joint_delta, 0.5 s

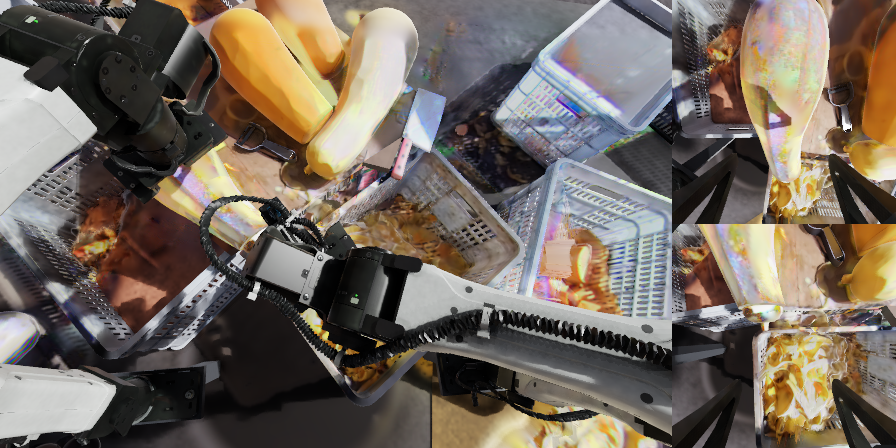R joints 67 94 67 -40 17 30, 194 19 121, 41 24 -88, 55 -84 3, 94. L joints -26 102 96 -76 -16 -67, 342 196 190, 24 19 -95, 67 -74 2, 94. Camera 90 -7 611, 31 -6 -95, -7 -100 4

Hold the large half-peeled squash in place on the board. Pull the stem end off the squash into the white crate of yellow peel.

R517588545602511478500 L496506517476480486500
